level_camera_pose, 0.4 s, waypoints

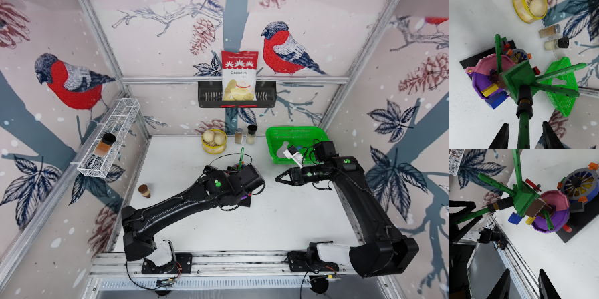R 222 618 372, -82 55 14, 54 69 48, 30. L 46 603 361, 13 70 70, 46 -67 59, 33. Camera 901, 0 76 65, 100 -1 0
R556655343418555514554569548030 L511651340513570570546433559033

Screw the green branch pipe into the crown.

R555655343418555514554569548030 L513652342515570570546432557033
